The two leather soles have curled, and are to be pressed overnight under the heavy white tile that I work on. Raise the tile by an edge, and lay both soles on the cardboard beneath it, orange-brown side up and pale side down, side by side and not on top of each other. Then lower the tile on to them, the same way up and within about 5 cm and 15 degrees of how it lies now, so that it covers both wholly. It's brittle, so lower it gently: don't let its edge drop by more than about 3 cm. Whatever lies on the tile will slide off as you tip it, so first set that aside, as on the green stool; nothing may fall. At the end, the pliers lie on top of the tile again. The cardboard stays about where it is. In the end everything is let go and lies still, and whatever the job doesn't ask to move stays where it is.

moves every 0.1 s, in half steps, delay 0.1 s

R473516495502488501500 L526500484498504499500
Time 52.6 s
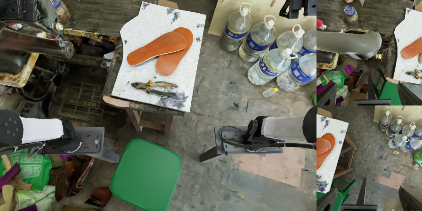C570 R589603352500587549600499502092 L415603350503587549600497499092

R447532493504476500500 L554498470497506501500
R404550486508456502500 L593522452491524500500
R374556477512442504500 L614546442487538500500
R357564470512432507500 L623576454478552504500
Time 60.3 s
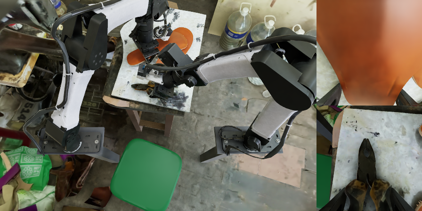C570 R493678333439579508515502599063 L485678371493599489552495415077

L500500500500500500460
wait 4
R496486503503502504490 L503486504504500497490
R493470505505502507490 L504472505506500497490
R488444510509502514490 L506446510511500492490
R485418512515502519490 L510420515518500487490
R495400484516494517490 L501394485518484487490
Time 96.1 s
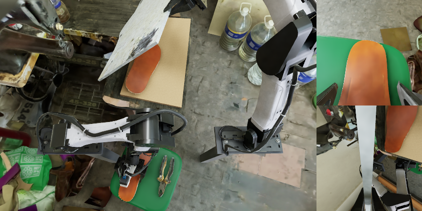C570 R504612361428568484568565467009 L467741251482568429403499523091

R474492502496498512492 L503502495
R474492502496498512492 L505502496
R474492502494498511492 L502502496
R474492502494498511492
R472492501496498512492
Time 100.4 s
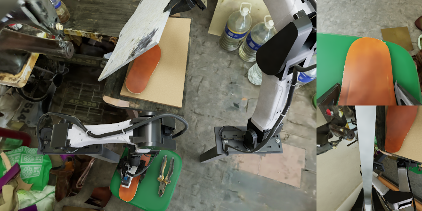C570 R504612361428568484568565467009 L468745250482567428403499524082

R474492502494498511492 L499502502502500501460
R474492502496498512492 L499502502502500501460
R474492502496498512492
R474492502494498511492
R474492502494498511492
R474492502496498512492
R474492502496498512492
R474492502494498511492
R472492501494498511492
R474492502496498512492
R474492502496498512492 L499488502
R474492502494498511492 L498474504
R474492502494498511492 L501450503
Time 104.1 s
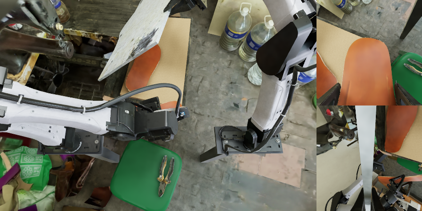C570 R504612361428568484568565467009 L504664306533582546539533414082

R474492502496498512492 L531486613508402450490
R474492502496498512492 L529492617511402449490
R474492502494498511492 L528494619514404448490
R472492501494498511492 L530500633515412449490
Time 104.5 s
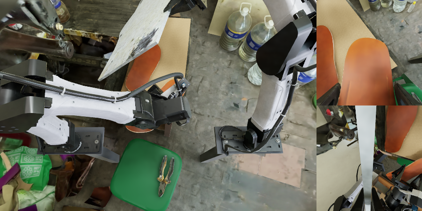C570 R504612361428568484568565467009 L508668324520575563580525445082

R474492502496498512492 L533504648517418450490
R474492502496498512492 L531506661519440460490
R472492501494498511492 L528508666519462469490
R474492502494498511492 L520506642516482482490
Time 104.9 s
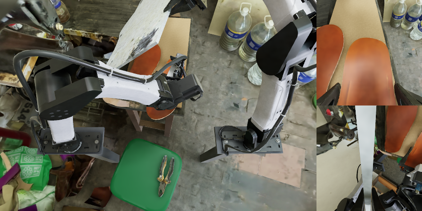C570 R504612361428568484568565467009 L513674349510566574598507480082

R474492502496498512492 L517504618515494492490
R474492502496498512492 L517500584512504499490
R474492502494498511492 L520496565509506500490
R474492502494498511492 L517488541507506499490
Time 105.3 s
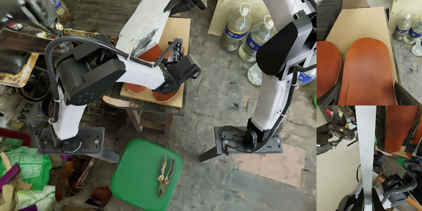C570 R504612361428568484568565467009 L514678365509561579599506484082

R474492502496498512492 L514482525505506498490
R474492502496498512492 L512480515504504497490
R474492502494498511492 L510480515
R474492502494498511492 L509480514
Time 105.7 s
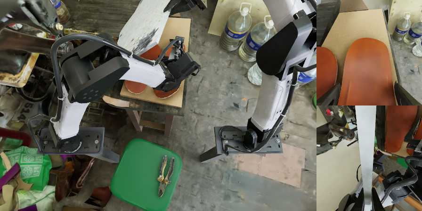C570 R504612361428568484568565467009 L515678366510560579598507483082

R474492502496498512492 L509480514
R474492502496498512492 L508482511
R472492501494498511492 L507484508
R472492501494498511492 L505488503
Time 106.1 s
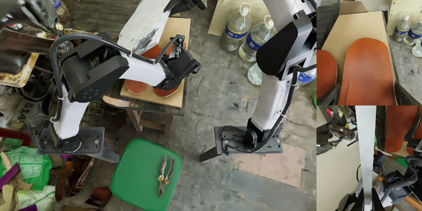C570 R504612361428568484568565467009 L516677368510560580598506483082

R474492502496498512492 L504490502
R474492502496498512492 L504492500
R474492502494498511492 L502492501
R474492502494498511492 L502492501
R474492502496498512492 L502492501
R474492502496498512492 L502492501
R474492502494498511492 L502492501
R474492502494498511492 L502494501
R474492502496498512492 L502494501
R474492502496498512492 L502494501
R474492502494498511492 L502494501
R474492502494498511492 L502494501
R474492502496498512492 L502494501
R474492502496498512492 L500494500
R474492502494498511492 L500496500
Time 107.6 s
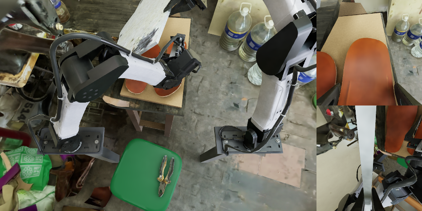C570 R504612361428568484568565467009 L516676368511559580598505482082

R474492502494498511492
R474492502496498512492
R474492502496498512492
R474492502494498511492 L496514498498500504490
R474492502494498511492 L495526497497500505490
R474492502496498512492 L495526497497500505490
R474492502496498512492 L495526497497500505490
R474492502494498511492 L493526496497500505514
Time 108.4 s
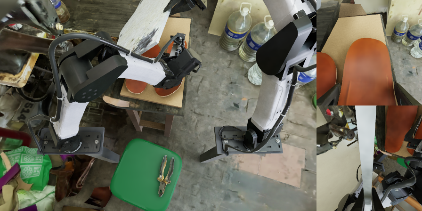C570 R504612361428568484568565467009 L516676368511559580598505482082

R474492502494498511492 L495526497497500505511
R474492502496498512492 L494526495496500507510
R474492502496498512492 L491526495496500507500
R474492502494498511492 L493522496497500505500
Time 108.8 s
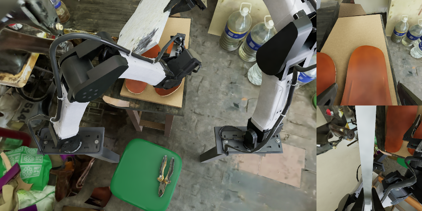C570 R504612361428568484568565467009 L516677368511559580598505482091

R474492502494498511492 L495514497
R474492502496498512492 L498496499500500500500
R474492502496498512492 L502480501502500496500
R474492502494498511492 L504470502
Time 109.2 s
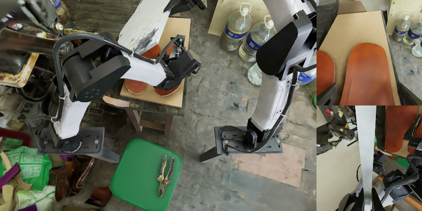C570 R504612361428568484568565467009 L516678368511560579598506482091

R474492502494498511492 L505460503504500493500
R474492502496498512492 L502458474503516499500
R474492502496498512492 L500458444503532508500
R474492502494498511492 L489460392499548520500
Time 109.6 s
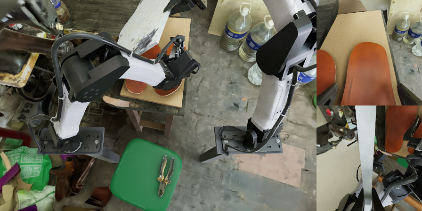C570 R504612361428568484568565467009 L515677366513560579597508479091

R474492502494498511492 L490470352496558529500
R474492502496498512492 L489474332494560529500
R474492502496498512492 L484474329495556527500
R474492502494498511492 L476474334497548523500
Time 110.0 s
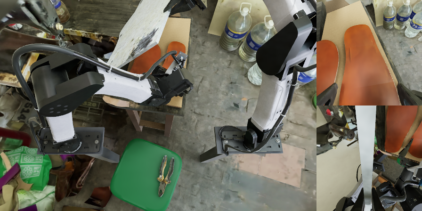C570 R504612361428568484568565467009 L512674341525566571585521451091

R474492502494498511492 L476472336497542519500
R474492502496498512492 L474470339499538515500
R474492502496498512492 L472468343498532512500
R474492502494498511492 L472470368499524506500
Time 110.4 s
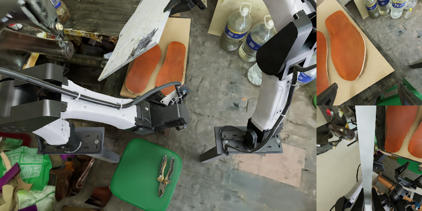C570 R504612361428568484568565467009 L508671312531573561564531430091

R474492502494498511492 L478472391500516500500
R474492502496498512492 L488476442500506496500
R474492502496498512492 L495478475500498491500
R474492502494498511492 L503476495501496489500
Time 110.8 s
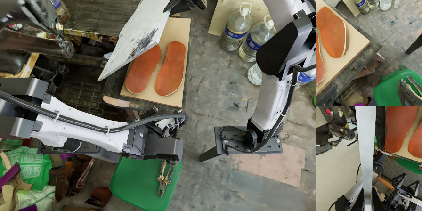C570 R504612361428568484568565467009 L505670299532575558556534425091

R474492502494498511492 L505476496501498489500
R474492502496498512492 L506476497501500489500
R474492502496498512492 L505476496503500490500
R474492502496498512492 L504482497502500492500
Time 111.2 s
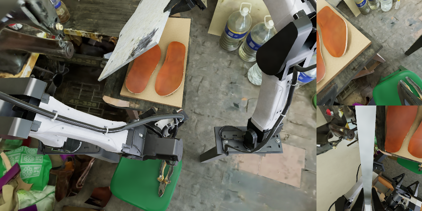C570 R504612361428568484568565467009 L505668299534574558559532426091

R474492502494498511492 L501492498
R474492502494498511492
R474492502496498512492
R474492502496498512492
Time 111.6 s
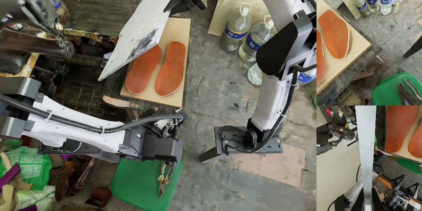C570 R504612361428568484568565467009 L506667299535573559559531426091

R474492502494498511492
R474492502494498511492
R481500497497498514492 L500528479488498501500
R490508493500498518492 L500552457478494500500
R506522485501498523492 L499598425459486501500
R522526475501498523491 L497638403444478504500
R536530465502500526492 L496658392434468506500
